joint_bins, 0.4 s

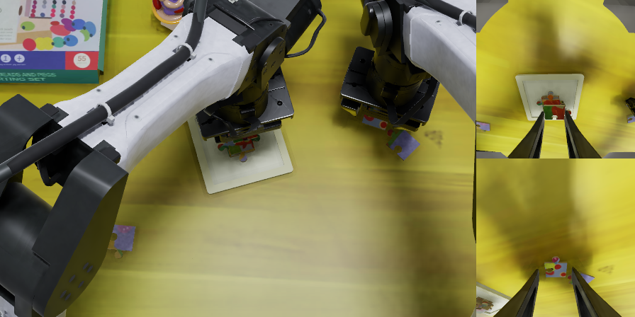R joints 12 110 71 -52 0 32, 327 -157 13, -1 0 -100, -34 -94 1, 45. L joints -36 114 84 -59 1 -51, 300 7 44, 2 -2 -100, 26 -97 2, 28. Camera 1 0 853, 31 1 -95, 0 -100 -2

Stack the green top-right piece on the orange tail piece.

128 127 127 128 129 131 128 128 128 129 127 128 128 63
